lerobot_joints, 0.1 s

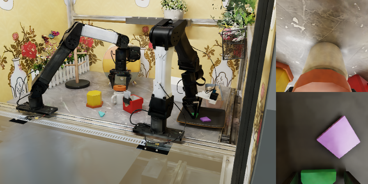R joints -16 90 45 -43 14 78, 222 -413 26, -5 -25 -97, -100 6 3, 64. L joints -46 129 113 -79 5 -58, 281 -6 86, -12 0 -99, 22 -97 -3, 68. Camera -887 -568 528, 87 34 -34, 37 -93 0
{"right_j1.pos": -15.6, "right_j2.pos": 90.3, "right_j3.pos": 44.8, "right_j4.pos": -43.3, "right_j5.pos": 14.2, "right_j6.pos": 78.2, "right_grip.pos": 68, "left_j1.pos": -46.5, "left_j2.pos": 129.0, "left_j3.pos": 112.5, "left_j4.pos": -78.5, "left_j5.pos": 5.4, "left_j6.pos": -58.0, "left_grip.pos": 72}

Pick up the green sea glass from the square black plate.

{"right_j1.pos": -15.8, "right_j2.pos": 90.5, "right_j3.pos": 44.2, "right_j4.pos": -41.9, "right_j5.pos": 13.9, "right_j6.pos": 78.0, "right_grip.pos": 67, "left_j1.pos": -46.3, "left_j2.pos": 127.5, "left_j3.pos": 111.3, "left_j4.pos": -77.2, "left_j5.pos": 5.8, "left_j6.pos": -57.8, "left_grip.pos": 60}
